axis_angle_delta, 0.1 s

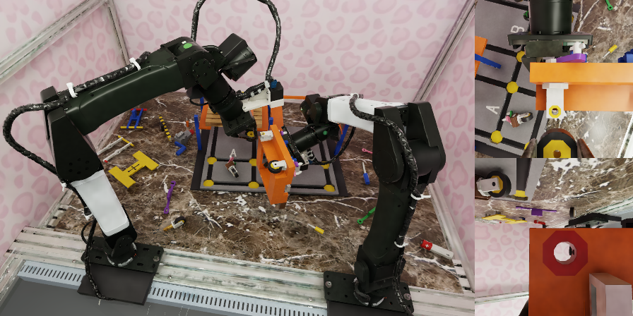R 262 -34 156, -31 81 -49, -93 -37 -3, 31. L 235 11 276, 20 -47 -86, -93 -36 -2, 31. Camera -278 -32 746, 67 10 -74, 15 -99 0

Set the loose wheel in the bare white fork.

right position: 0.0 0.0 0.0; gripper: 0.0
left position: 0.3 -0.4 -0.9; rotation: 0.79 0.60 0.10 1.0; gripper: 0.0
